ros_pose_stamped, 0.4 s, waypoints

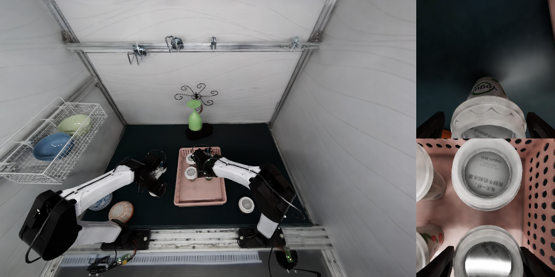R 303 -70 74, 41 0 -91, 4 -100 1, 77. L 212 208 67, 6 -2 -100, -41 -91 0, 92. Camera -66 -60 794, 65 -1 -76, -1 -100 0
right_pose: {position: {x: 0.3034, y: -0.0701, z: 0.0739}, orientation: {x: 0.977, y: 0.021, z: 0.210, w: 0.002}}
right_gripper: {position: 0.0766}
left_pose: {position: {x: 0.2120, y: 0.2081, z: 0.0672}, orientation: {x: 0.977, y: -0.210, z: 0.034, w: 0.005}}
left_gripper: {position: 0.0919}

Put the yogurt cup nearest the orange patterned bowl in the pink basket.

right_pose: {position: {x: 0.3022, y: -0.0703, z: 0.0826}, orientation: {x: 0.978, y: 0.021, z: 0.206, w: 0.002}}
right_gripper: {position: 0.0856}
left_pose: {position: {x: 0.2119, y: 0.2081, z: 0.0667}, orientation: {x: 0.977, y: -0.210, z: 0.033, w: 0.005}}
left_gripper: {position: 0.0804}
